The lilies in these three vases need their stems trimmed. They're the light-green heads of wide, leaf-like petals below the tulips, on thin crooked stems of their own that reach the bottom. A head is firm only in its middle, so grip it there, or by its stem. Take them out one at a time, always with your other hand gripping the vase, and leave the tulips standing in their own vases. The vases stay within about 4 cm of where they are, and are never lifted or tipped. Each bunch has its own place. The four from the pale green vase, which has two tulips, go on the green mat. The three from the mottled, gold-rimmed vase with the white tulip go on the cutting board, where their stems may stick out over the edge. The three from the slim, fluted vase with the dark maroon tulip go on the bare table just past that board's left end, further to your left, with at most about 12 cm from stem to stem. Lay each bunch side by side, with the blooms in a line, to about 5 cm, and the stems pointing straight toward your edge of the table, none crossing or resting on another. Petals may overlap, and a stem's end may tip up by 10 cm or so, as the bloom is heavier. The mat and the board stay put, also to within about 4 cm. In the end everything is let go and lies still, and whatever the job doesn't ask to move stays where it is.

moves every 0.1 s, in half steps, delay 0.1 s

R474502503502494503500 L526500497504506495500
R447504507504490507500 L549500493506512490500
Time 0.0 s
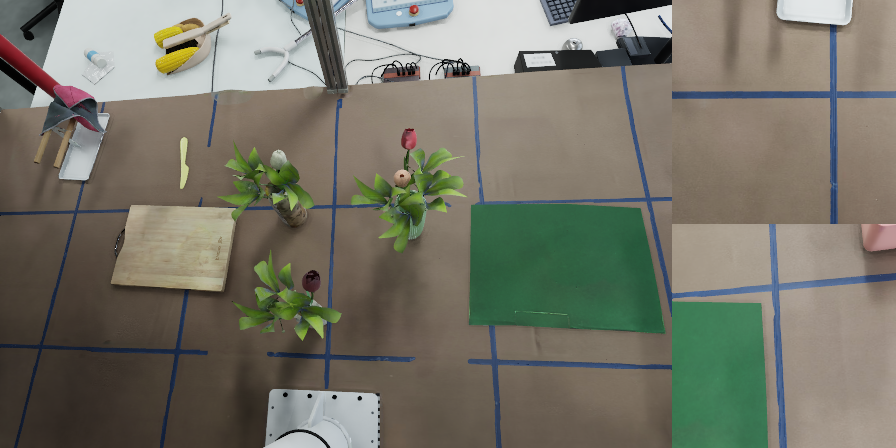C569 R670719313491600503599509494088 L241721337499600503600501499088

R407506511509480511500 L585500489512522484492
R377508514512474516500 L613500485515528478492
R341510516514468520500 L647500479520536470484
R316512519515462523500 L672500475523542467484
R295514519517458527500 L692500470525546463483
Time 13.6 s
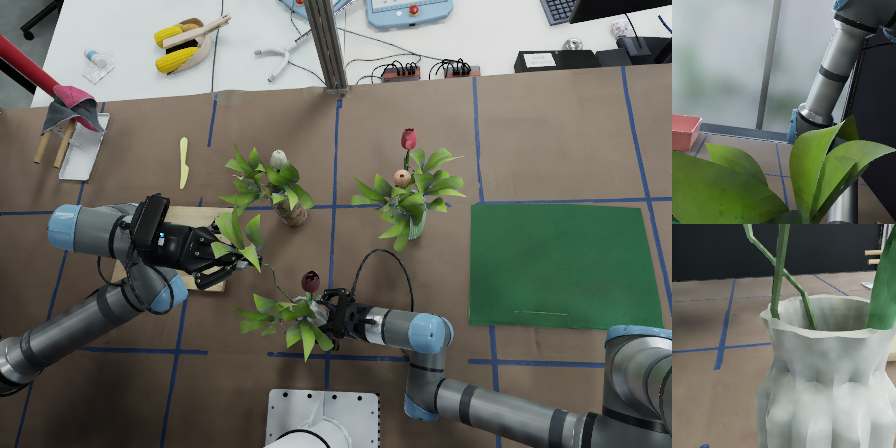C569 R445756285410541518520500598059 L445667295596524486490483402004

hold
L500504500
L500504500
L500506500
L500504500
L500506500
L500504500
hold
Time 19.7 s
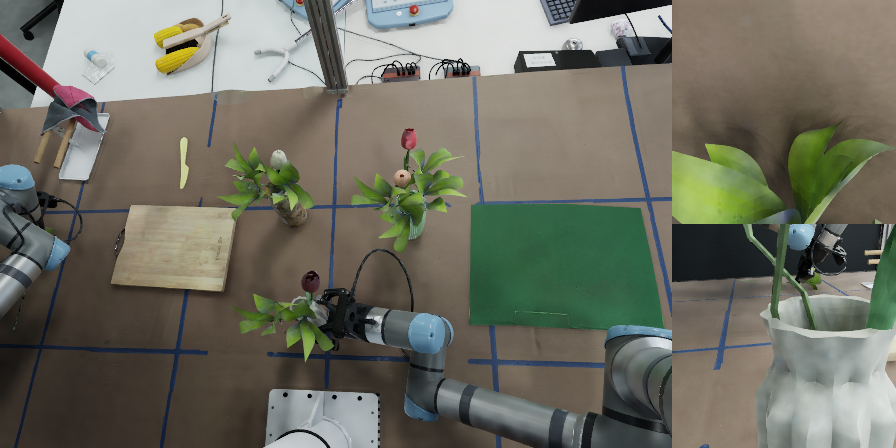C569 R445756285410541518520500598059 L240767326458581459590544496004

L502508503
L504504503
L504502503
hold
hold
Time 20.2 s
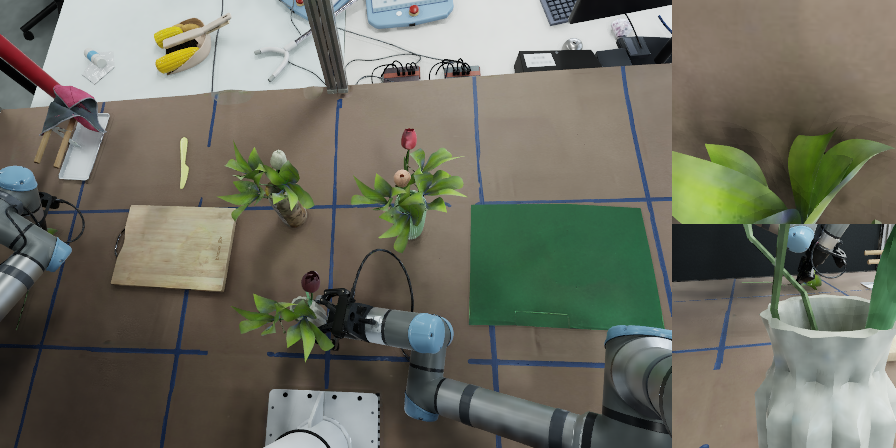C569 R445756285410541518520500598059 L241769327458581459590544496004

hold
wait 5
L497498499501500502517
L497498499501500502517
L497500499501500502517
L497500499500500500517
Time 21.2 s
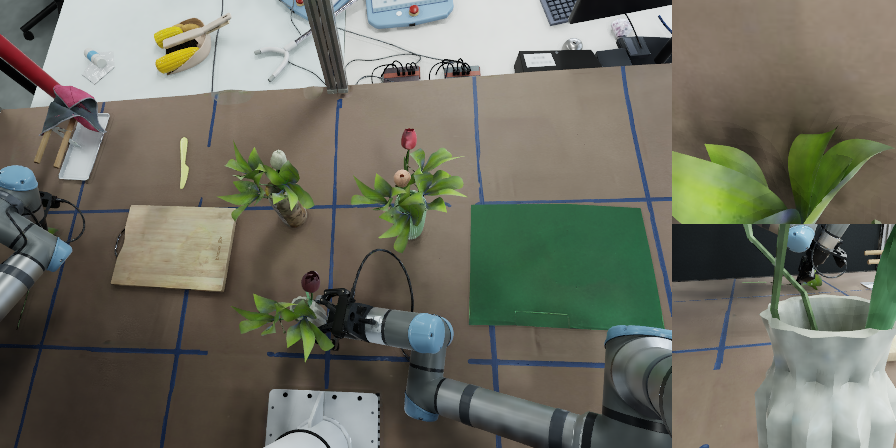C569 R445756285410541518520500598059 L241768327458581459590544496012

L499500498500500500509
hold
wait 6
L504494503
L507486505
L515470510
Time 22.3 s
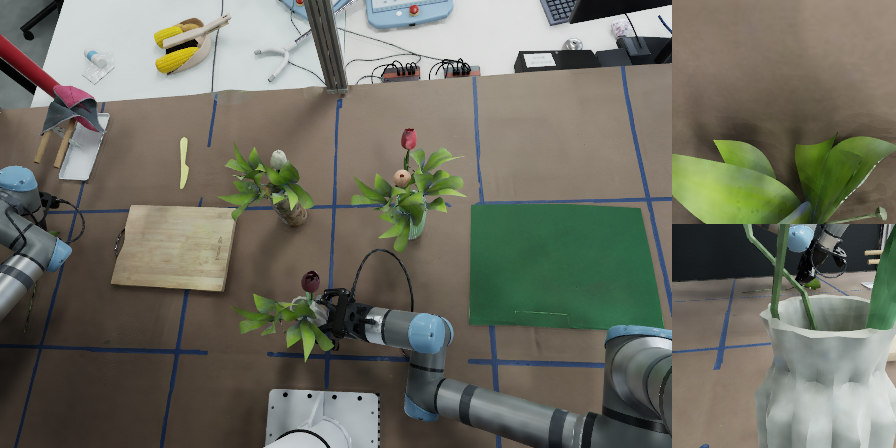C569 R445756285410541518520500598059 L241768327458581460590544496021

L522456515
L538436518501502497500
L552424519504506495500
L578414511507514487500
L599410504511520482500
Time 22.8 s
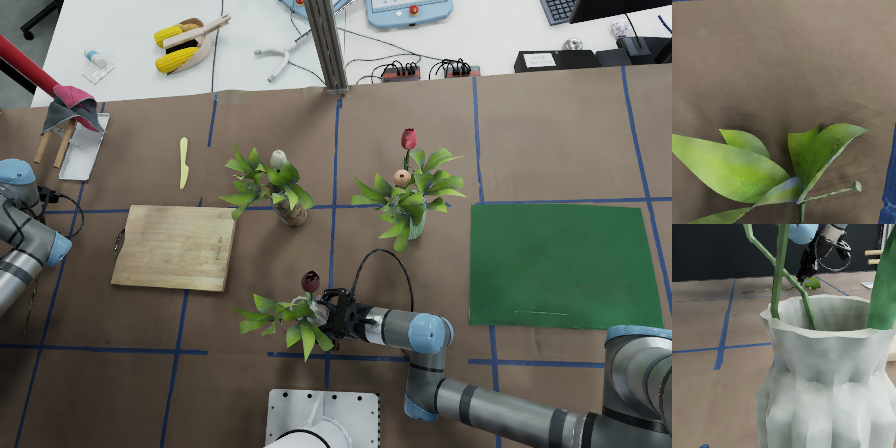C569 R445756285410541518520500598059 L246760329459582461590543494021

L627414488514532472511
L650418477519540464511
L675426464523550455518
L693434456526558449518
L703438450526564444517
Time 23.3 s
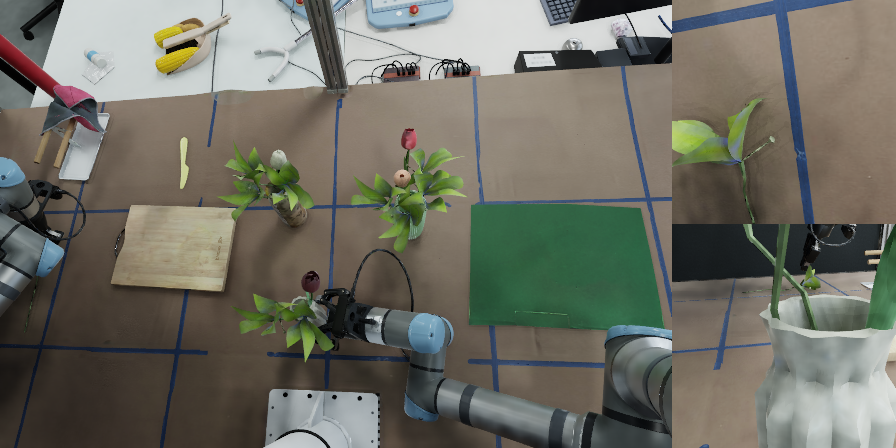C569 R445756285410541518520500598059 L268748327468592476594528480032

L710440448527568441514
L713440451526570440516
L714440453527570439514
L715438457527572439516
L715438457527572439514
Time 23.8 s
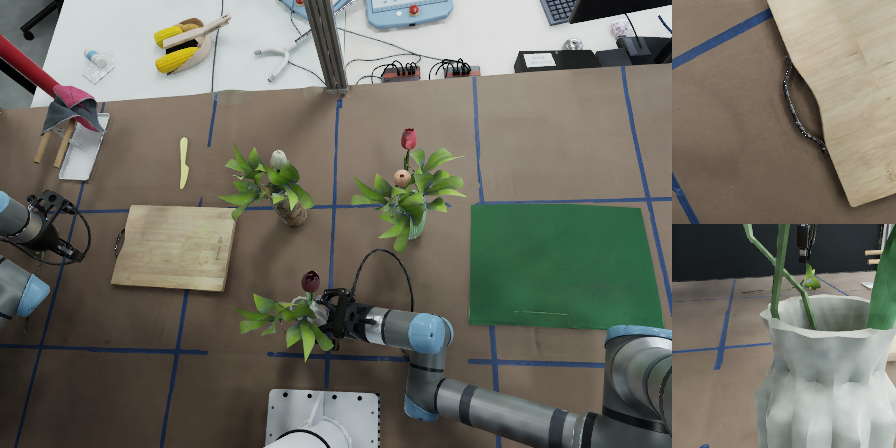C569 R445756285410541518520500598059 L299740320493600497586504449050

L712438456526572440516
L709436456526572440514
L703436450527572439514
L699434445528570436512
L692432438528570436511
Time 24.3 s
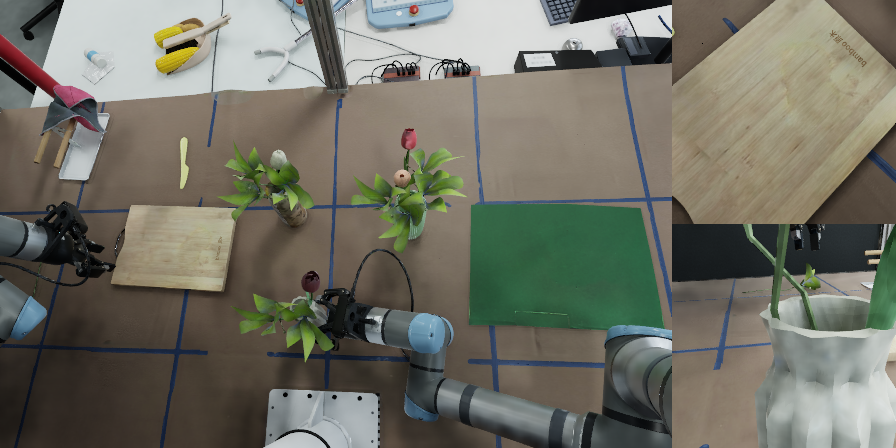C569 R445756285410541518520500598059 L331731314526596508560490421067

L686430432530568435509
L679430427530568435511
L678428425530566435509
L679428427530566435509
L680428428529566433508
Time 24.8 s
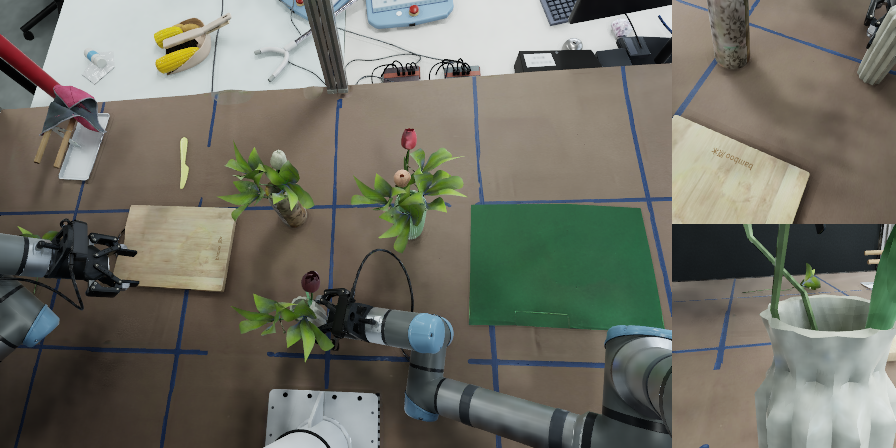C569 R445756285410541518520500598059 L359720304560580506524489403079

L680428433527566434500
L682430436526568432500
L681432439524568433500
L682436444523568434500
L676446447521562440500
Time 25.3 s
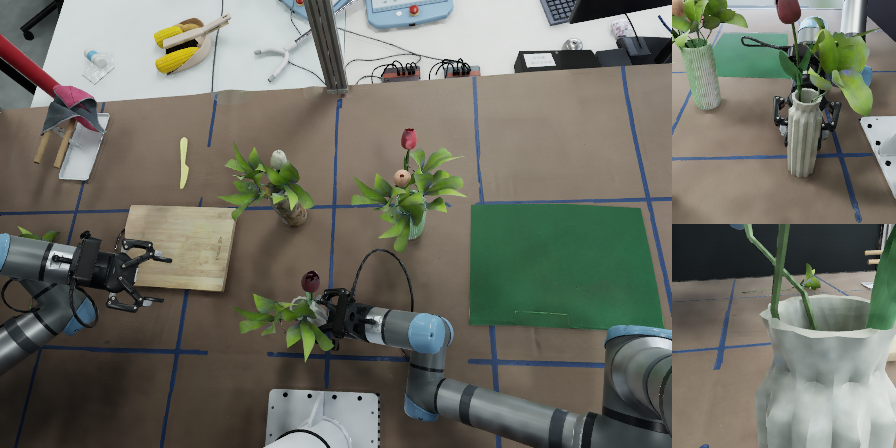C569 R445756285410541518520500598059 L387709295583555490487502401083

L670456450519556444500
L649472455516546454500
L633484459513538463500
L608498467509526475500
L586510473506518483500
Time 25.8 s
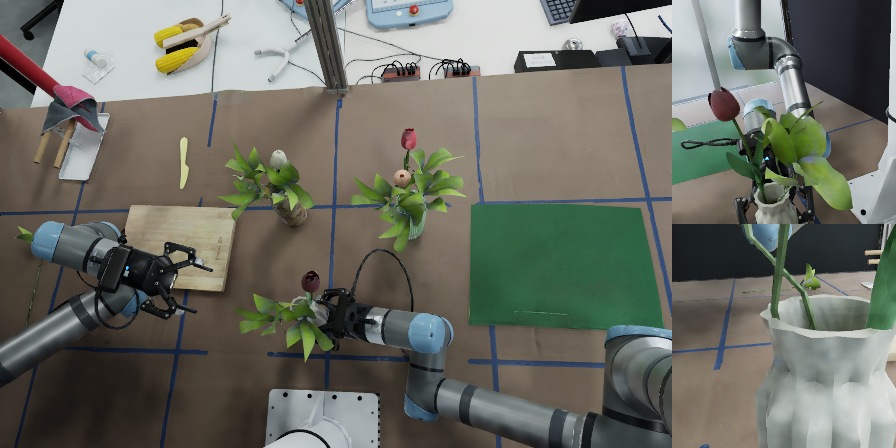C569 R445756285410541518520500598059 L410704288589534471464516408083

L558512481503510489500
L537510488502506495500
L520506495
L511504499
L504502500
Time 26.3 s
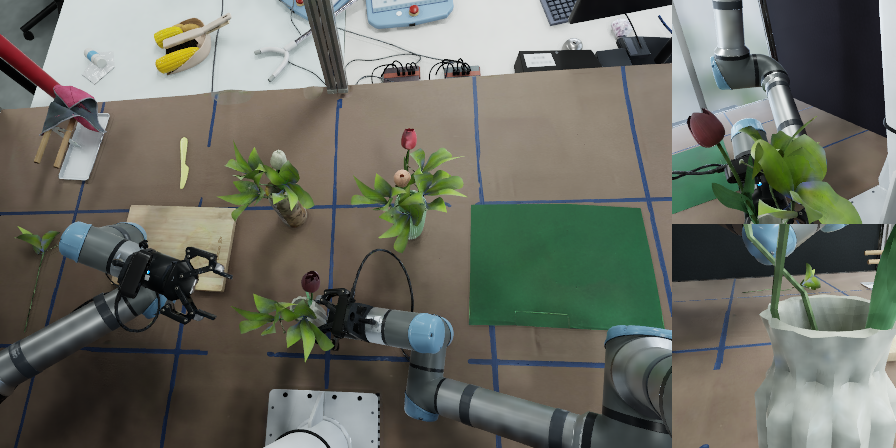C569 R445756285410541518520500598059 L417706285589531468461519410083

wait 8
L511502496498500497500
L525504491498500492500
L541506486496502489500
L554508481497502486500
L567510476496504484500
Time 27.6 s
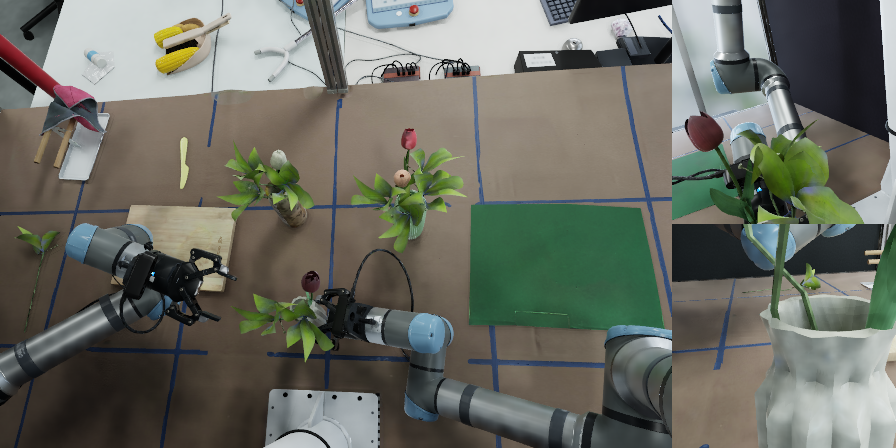C569 R445756285410541518520500598059 L420706284590528467461520410083

L576512471495504482500
L579512469496504484500
L579512469497504486500
L573512470496502489500
L568512473498502492500
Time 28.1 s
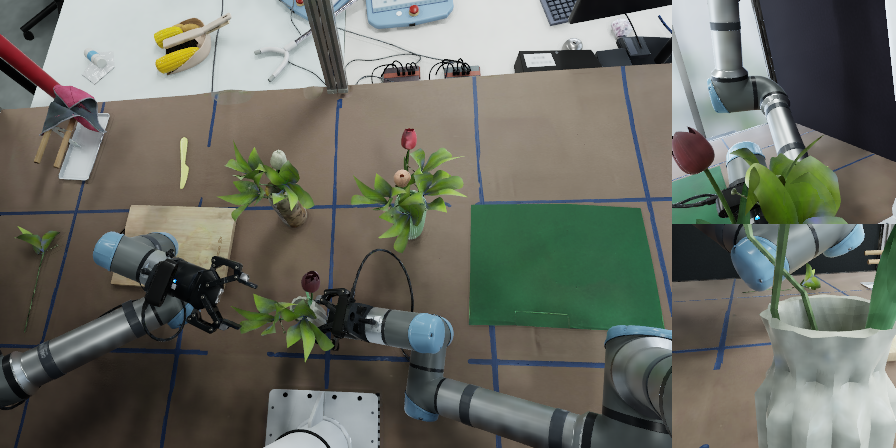C569 R445756285410541518520500598059 L431708280591520464461521410083

L556510478
L549510481
L539508487
L531506490
L521504493500500500460
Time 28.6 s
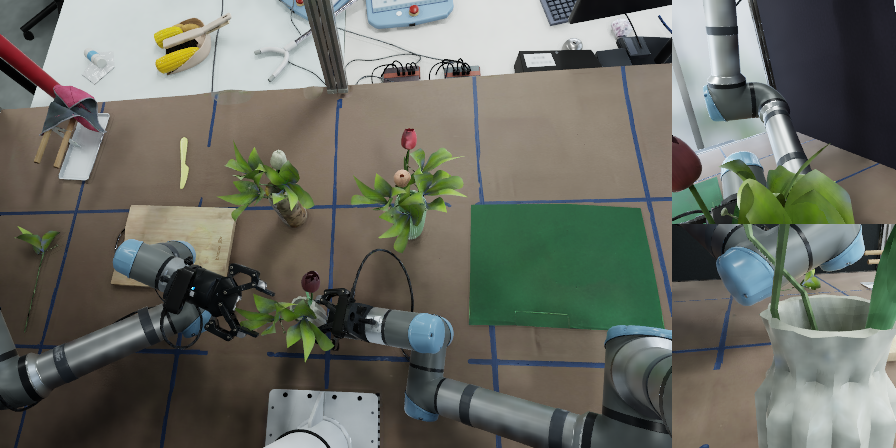C569 R445756285410541518520500598059 L439710277592517464460521411083

L513502495500500500460
L508502498500500500460
L504502500
L503500501500500500460
L503500501500498500460
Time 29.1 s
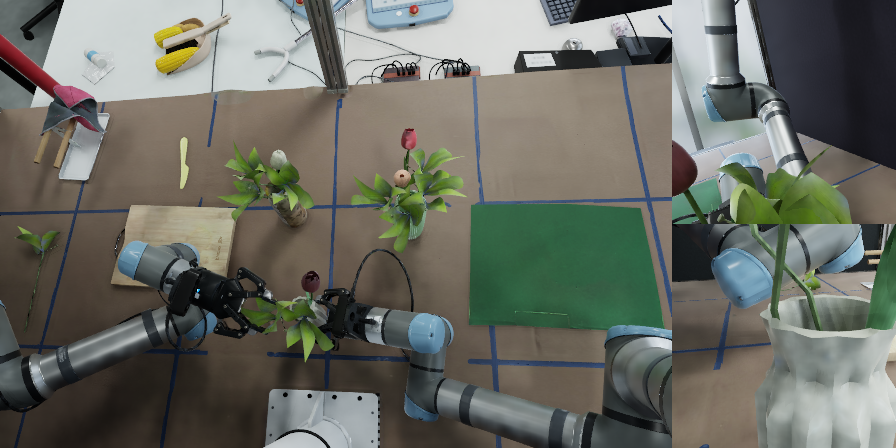C569 R445756285410541518520500598059 L441710276591517464460521411055

L500500500500498500460
L500500500500500500460
L498500501500500500460
hold
hold
